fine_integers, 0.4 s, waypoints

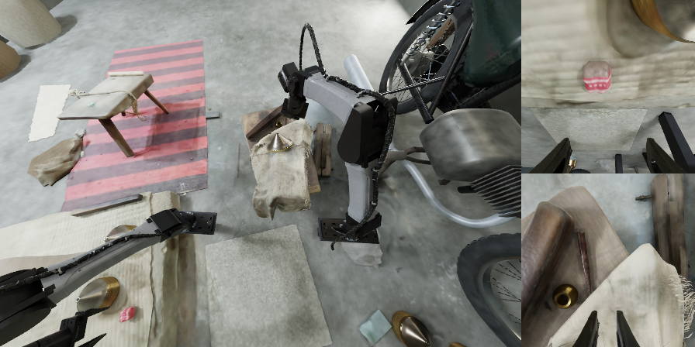R 474 -104 366, 35 -8 -93, -26 -97 -1, 19. L -332 542 244, 8 -26 -96, 96 29 0, 70. Camera -39 5 884, 40 4 -92, 5 -100 -3
47393,-10388,36627,30251,-4059,5688,1870,-33170,54171,24422,17357,23371,-2426,6959

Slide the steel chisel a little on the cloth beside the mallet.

46747,-9180,39853,30590,-3957,6535,1901,-33178,54172,24435,17359,23374,-2428,7036
